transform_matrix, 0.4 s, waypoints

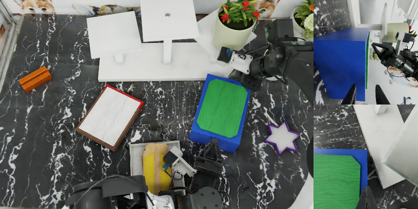R 438 -203 105, 28 46 -84, 94 -29 15, 0. L 233 -135 84, 95 -30 -7, 7 -2 100, 29. Camera -17 6 836, 44 1 -90, 2 -100 -1
right matrix: 0.172 0.945 0.279 0.438 0.837 -0.289 0.464 -0.203 0.519 0.154 -0.841 0.105; gripper: 0.000
left matrix: 0.302 0.073 0.950 0.233 0.953 -0.017 -0.302 -0.135 -0.006 0.997 -0.075 0.084; gripper: 0.029

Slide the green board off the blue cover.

right matrix: 0.172 0.944 0.282 0.438 0.836 -0.291 0.465 -0.201 0.521 0.156 -0.839 0.095
left matrix: 0.304 0.072 0.950 0.233 0.953 -0.013 -0.304 -0.137 -0.010 0.997 -0.073 0.086; gripper: 0.030
